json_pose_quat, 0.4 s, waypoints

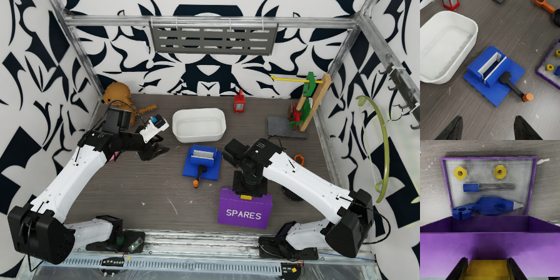R 134 -147 178, -1 -1 -100, -11 -99 1, 36. L 280 143 235, 39 -65 -66, -85 -52 1, 50. Camera -169 -36 925, 56 2 -82, 4 -100 0
{"right": {"position": [0.134, -0.147, 0.178], "rotation": [0.004, 0.999, -0.053, -0.004], "gripper": 0.036}, "left": {"position": [0.280, 0.143, 0.235], "rotation": [0.208, 0.796, -0.441, 0.359], "gripper": 0.050}}

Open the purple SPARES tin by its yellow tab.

{"right": {"position": [0.092, -0.149, 0.188], "rotation": [0.008, 0.974, -0.104, 0.200], "gripper": 0.000}}
